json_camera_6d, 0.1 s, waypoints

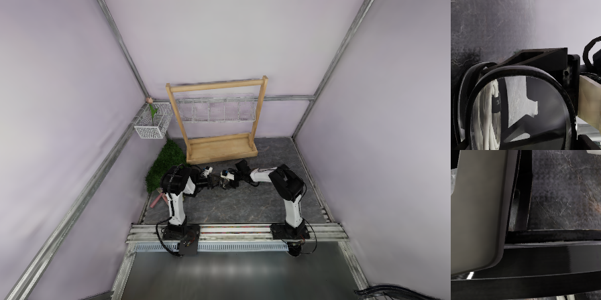R 5 224 926, -76 39 53, 4 -78 63, 70. L -38 211 897, 96 -7 26, 17 -58 -80, 71. Camera 884, -1 -63 -78
{"right": {"position": [0.005, 0.224, 0.926], "rotation": [-0.652, -0.497, -0.572, 0.041, -0.777, 0.628], "gripper": 0.070}, "left": {"position": [-0.038, 0.211, 0.897], "rotation": [-0.205, -0.812, 0.547, 0.175, -0.580, -0.795], "gripper": 0.071}}

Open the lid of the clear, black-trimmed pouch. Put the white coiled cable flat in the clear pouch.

{"right": {"position": [0.014, 0.211, 0.910], "rotation": [-0.662, -0.501, -0.558, 0.040, -0.767, 0.641], "gripper": 0.069}, "left": {"position": [-0.038, 0.210, 0.895], "rotation": [-0.205, -0.811, 0.548, 0.174, -0.581, -0.795], "gripper": 0.063}}
